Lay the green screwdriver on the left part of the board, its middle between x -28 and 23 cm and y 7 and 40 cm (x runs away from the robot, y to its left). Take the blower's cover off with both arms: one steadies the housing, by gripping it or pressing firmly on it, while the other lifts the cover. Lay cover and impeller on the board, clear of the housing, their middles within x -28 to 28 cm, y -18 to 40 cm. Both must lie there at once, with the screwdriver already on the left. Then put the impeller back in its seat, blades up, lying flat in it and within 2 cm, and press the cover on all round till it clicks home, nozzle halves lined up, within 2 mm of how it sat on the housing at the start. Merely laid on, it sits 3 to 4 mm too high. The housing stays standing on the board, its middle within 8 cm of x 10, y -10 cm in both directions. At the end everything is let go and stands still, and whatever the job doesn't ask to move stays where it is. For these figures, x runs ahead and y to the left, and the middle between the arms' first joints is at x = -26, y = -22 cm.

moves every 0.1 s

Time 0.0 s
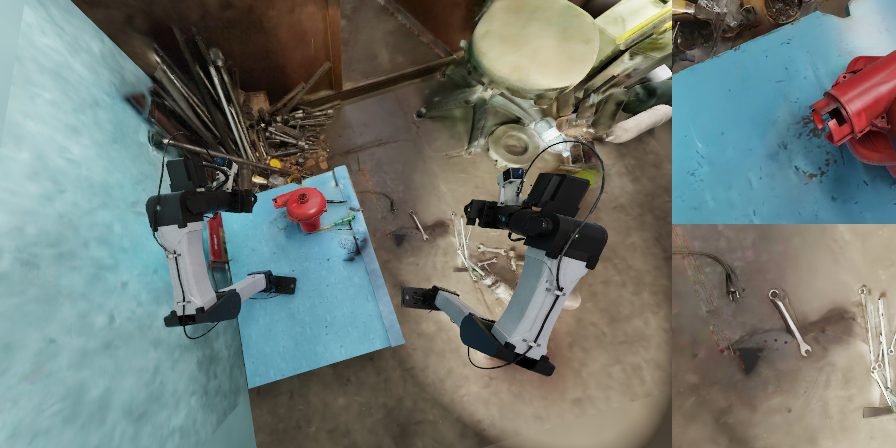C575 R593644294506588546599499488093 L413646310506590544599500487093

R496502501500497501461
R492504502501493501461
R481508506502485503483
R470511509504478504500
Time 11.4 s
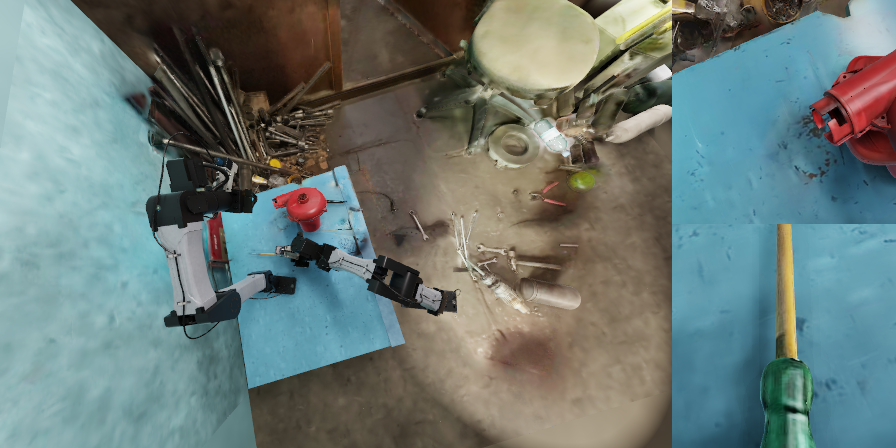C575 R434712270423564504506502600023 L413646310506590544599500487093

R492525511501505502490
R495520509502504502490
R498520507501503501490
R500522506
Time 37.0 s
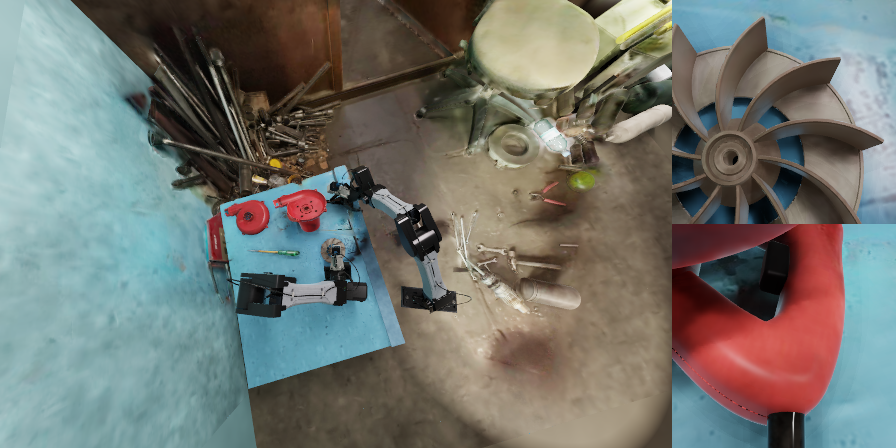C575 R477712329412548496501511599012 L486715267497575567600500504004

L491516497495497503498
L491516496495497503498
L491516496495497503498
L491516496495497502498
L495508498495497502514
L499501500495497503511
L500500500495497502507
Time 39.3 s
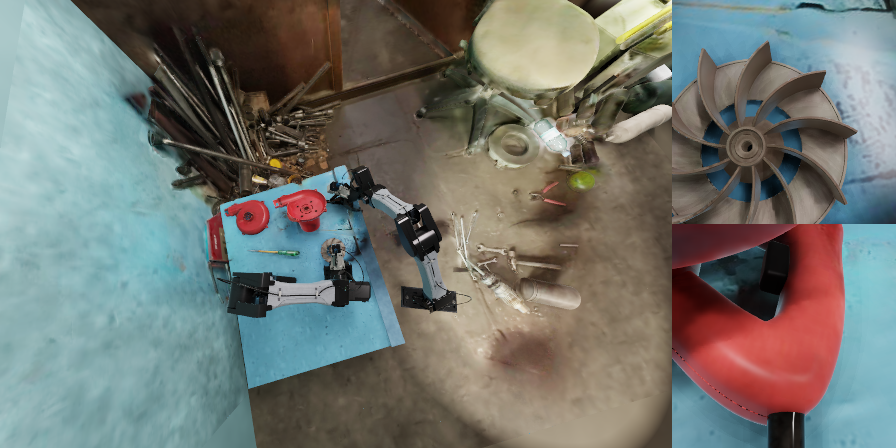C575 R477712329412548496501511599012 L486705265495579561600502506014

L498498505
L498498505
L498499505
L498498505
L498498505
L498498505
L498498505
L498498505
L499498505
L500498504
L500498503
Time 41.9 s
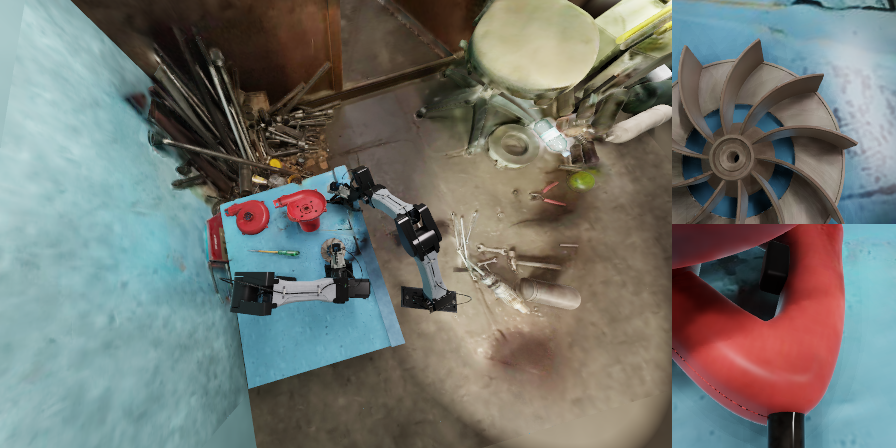C575 R477712329412548496501511599012 L487710267496579561600500507014

L497519503502500503500
L499517502
L499510502
L498505502
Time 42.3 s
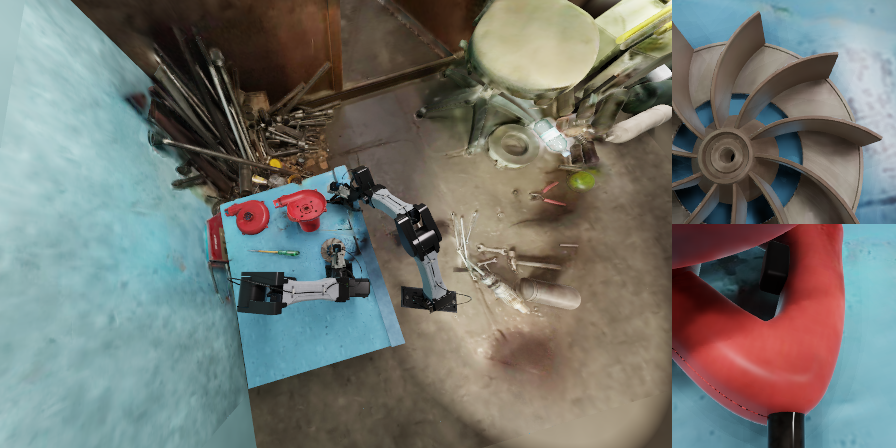C575 R477712329412548496501511599012 L486715267494579561600502507014

L499501502
L499500502
L500500502
L500500502
L500500502
hold
L500500502
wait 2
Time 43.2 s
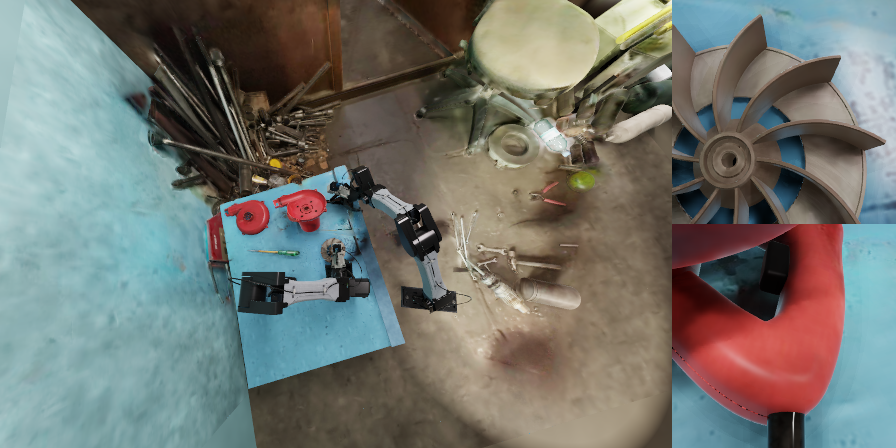C575 R477712329412548496501511599012 L486715268494578562600502507014

hold
hold
hold
L500500499499500500486
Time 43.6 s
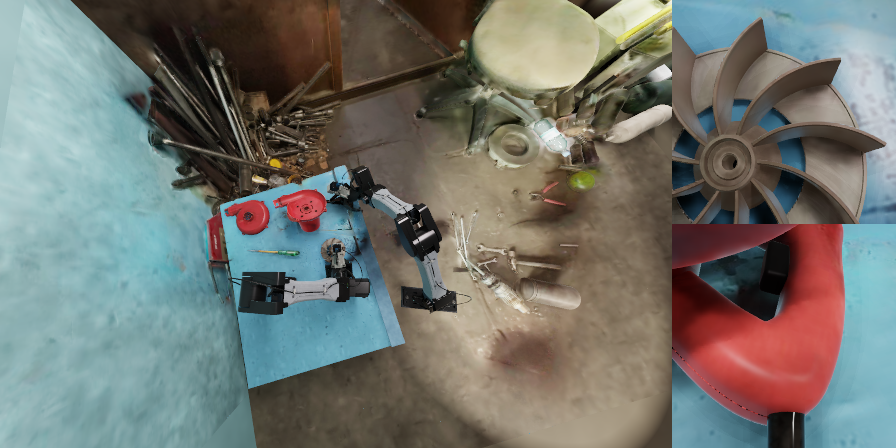C575 R477712329412548496501511599012 L486715268494578563600502507009

L500500499499500500486
hold
hold
L508480499499500496500
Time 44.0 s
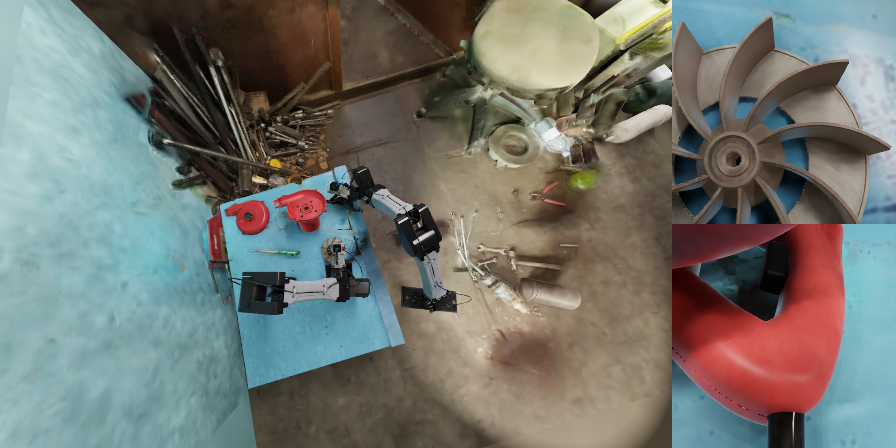C575 R477712329412548496501511599012 L486715268493578563600503507004

L516460499499500492497
L514440499499503492497
L510426499499506491497
L500426498500511496497
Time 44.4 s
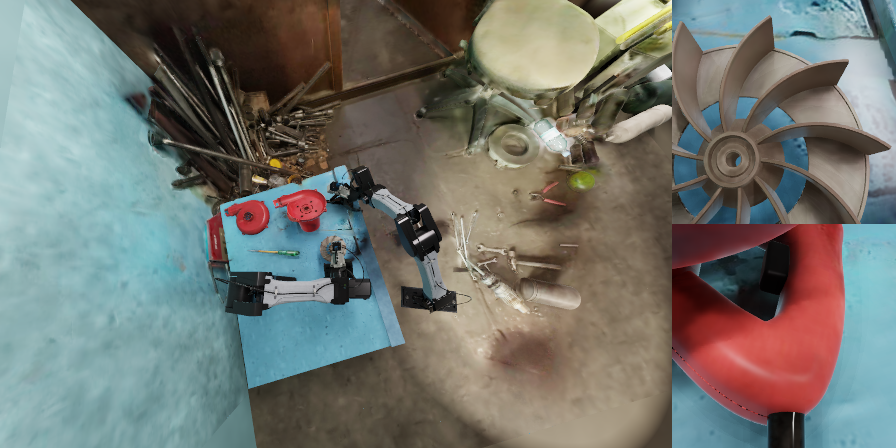C575 R477712329412548496501511599012 L486699268496578563600501505004

L496430497500514499497
L497429497500516500497
L500425496500517499497
L500422501499518497497
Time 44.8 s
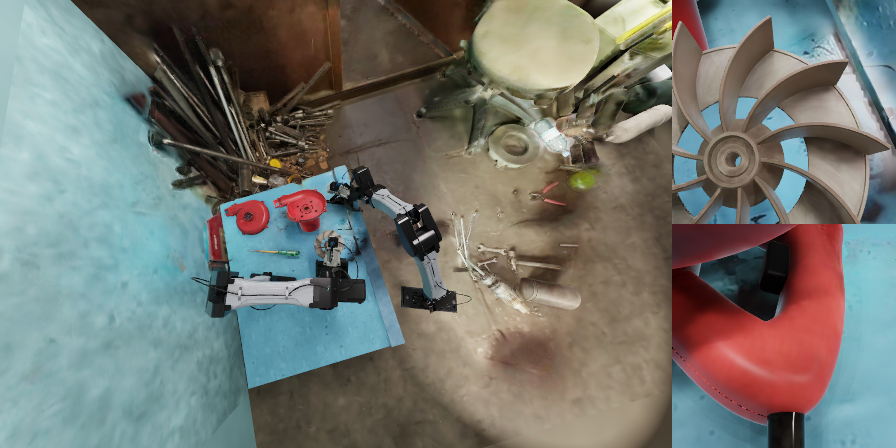C575 R477712329412548496501511599012 L484677268502578563599505491004

L497422504499519496497
L485441523495516496497
L474460541491512497497
L465479552489511499497
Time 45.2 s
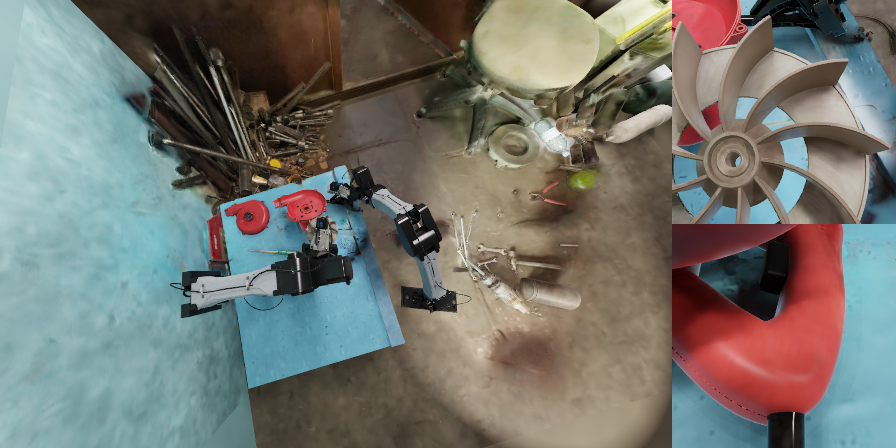C575 R477712329412548496501511599012 L477661280510581558599499485004

L467489550488514500497
L468495548487516500497
L470500546486518500497
L476506542485519498497
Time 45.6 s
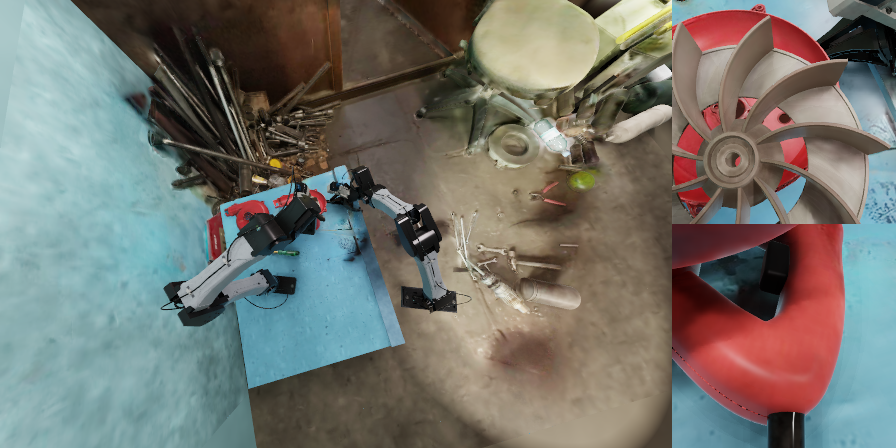C575 R477712329412548496501511599012 L461660300509588547599498485004

L484511541485519495497
L498524524484517493497
L508533509484515492497
L514532496487512492497
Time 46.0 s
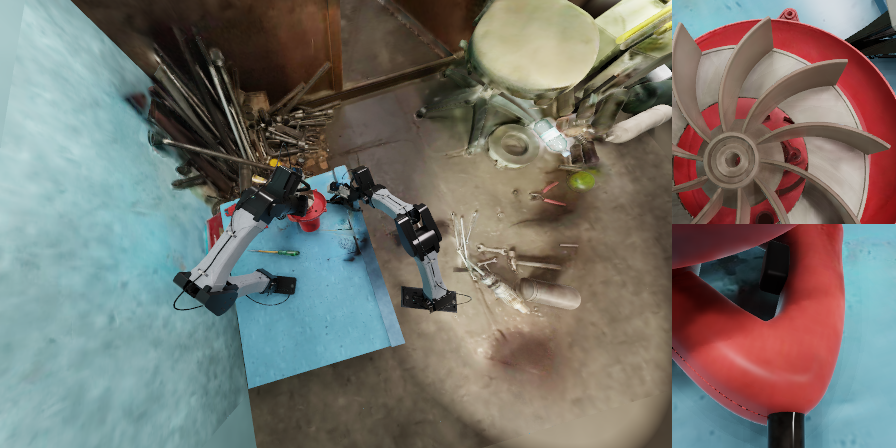C575 R477712329412548496501511599012 L456670311514594530597493477004

L513532491488508493497
L510528490493505494497
L508524490496504495497
L506520489497503496497
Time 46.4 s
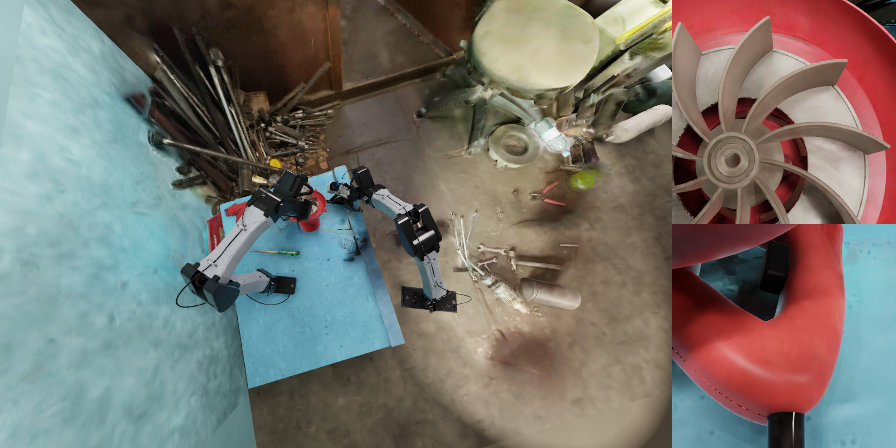C575 R477712329412548496501511599012 L457681309516596522596489475004

L506514490499503496497
L507505492500503495497
L504501491499502496497
L504500491498502497497
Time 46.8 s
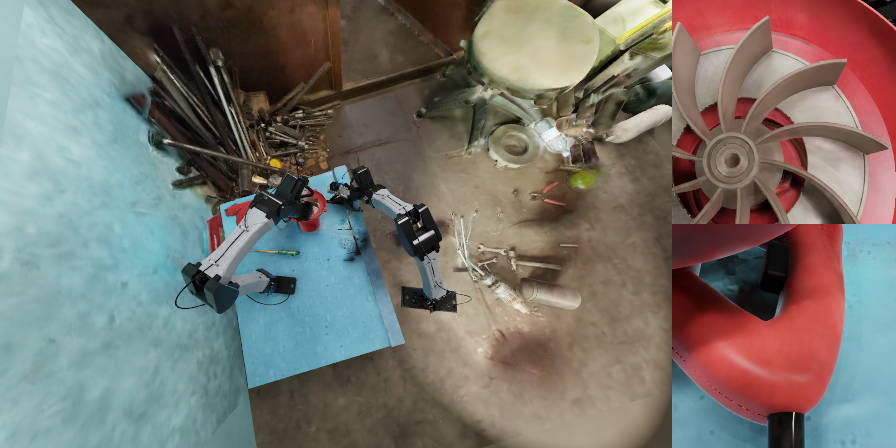C575 R477712329412548496501511599012 L458683309518596523596488474004

L504500491498502497497
L504500491498502497497
L504500491498502497497
L504500491498502497497
L504500491498502497497
L504500492498502497497
L504500492498502498497
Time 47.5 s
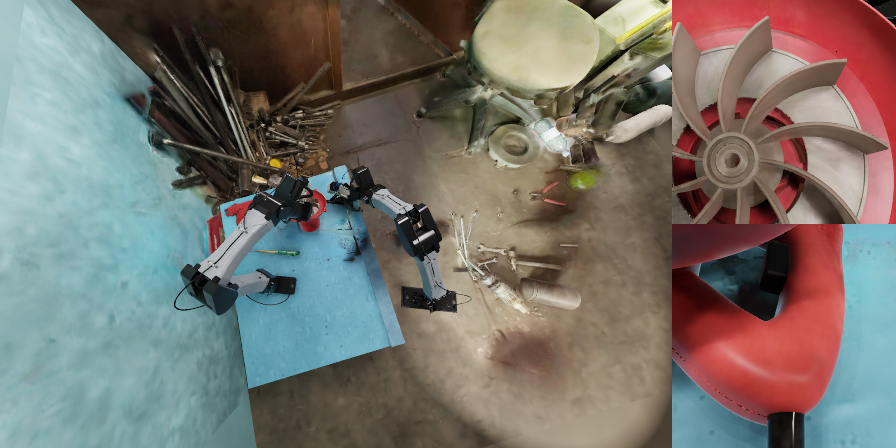C575 R477712329412548496501511599012 L458683309519595524596488474004

L503501494498501498497
L504501494498501498497
L503501494498501498497
L503501494498501499497
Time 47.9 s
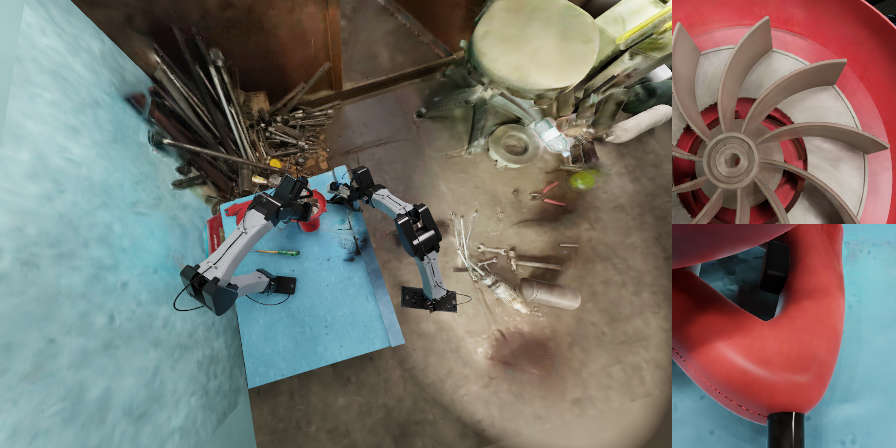C575 R477712329412548496501511599012 L458683308519595524596487474004

L504501495498501499497
L504501495498501499497
L504501495
L504501495
L504501495
L504501495
L504501495
L504501496
L504501496
L503501496
L503501496
L502500498498501499514
L500500500498501499511
L500500501499501499507
L499498506
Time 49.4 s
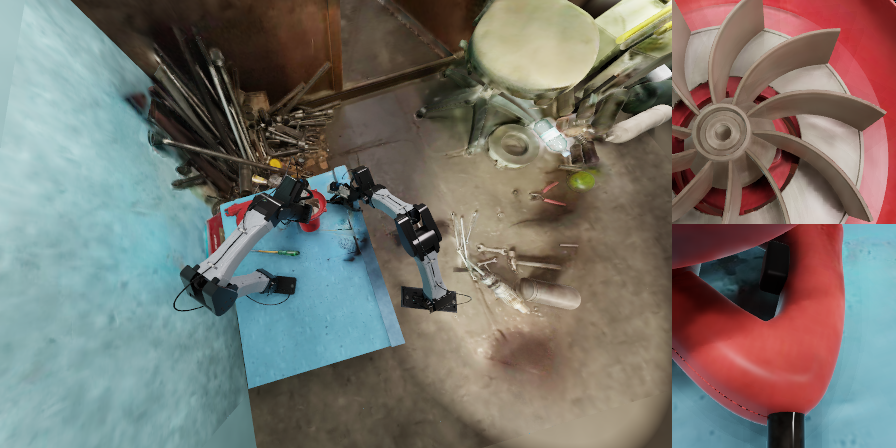C575 R477712329412548496501511599012 L458683306520596521595486473015

L499479508504500498500
L499459511507500496500
L497446511508500496500
L495440512510499497500
